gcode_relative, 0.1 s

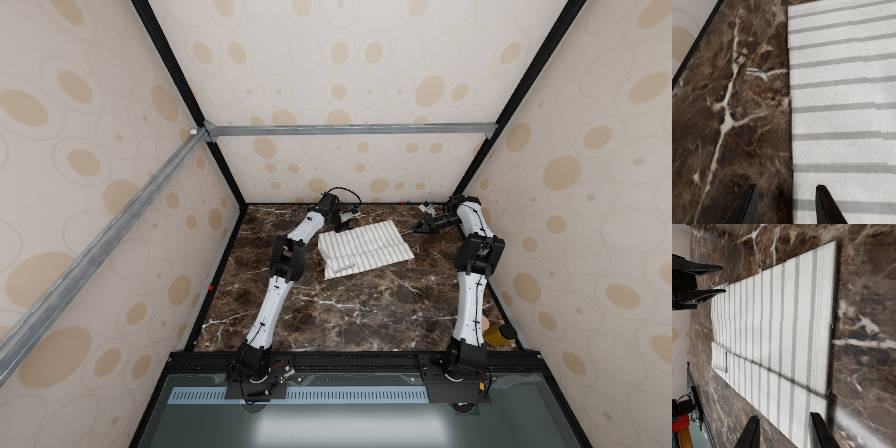R 502 -298 87, 12 79 -60, 20 -61 -77, 31. L 569 -9 43, 28 -70 -66, -96 -24 -15, 36. Camera -57 63 797, 64 0 -77, -1 -100 0

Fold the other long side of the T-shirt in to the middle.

T1 G91 G1 X0.0 Y0.0 Z0.0 A0.0 B0.0 C0.0 S31.6
T2 G91 G1 X0.2 Y0.0 Z-1.2 A0.0 B0.0 C0.0 S37.3
